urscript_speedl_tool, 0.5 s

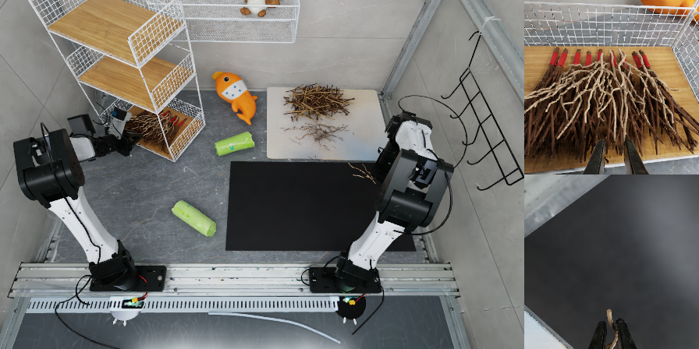R 386 801 452, 6 100 -8, -54 -3 -84, 8. L -407 830 640, 50 51 70, 83 -7 -55, 16. Camera 891, 2 86 51, 100 -3 0

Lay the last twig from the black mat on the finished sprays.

speedl(in_tool([-0.254, 0.106, -0.041, 0.22, -0.15, -1.17]), a=5) # right
rq_move(255) # right
speedl(in_tool([0.018, 0.192, -0.098, -0.23, 0.03, 0.32]), a=5) # left
rq_move(189) # left
